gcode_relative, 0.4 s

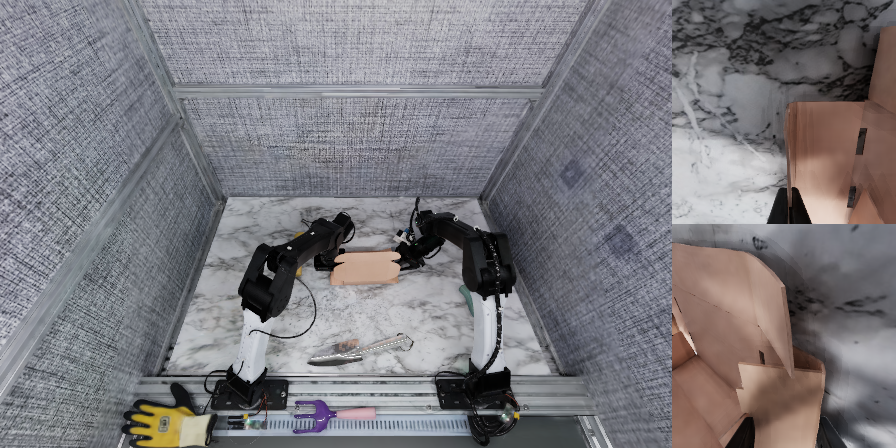R 385 -136 25, -17 65 -74, 1 -75 -66, 36. L 371 92 35, 12 1 -99, 4 -100 -1, 2. Camera -124 72 881, 64 0 -77, 0 -100 0

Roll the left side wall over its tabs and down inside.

T1 G91 G1 X-0.5 Y-4.4 Z5.1 A12.5 B-1.0 C-2.6 S35.2
T2 G91 G1 X-0.1 Y-0.4 Z0.0 A0.0 B0.0 C-0.2 S0.0
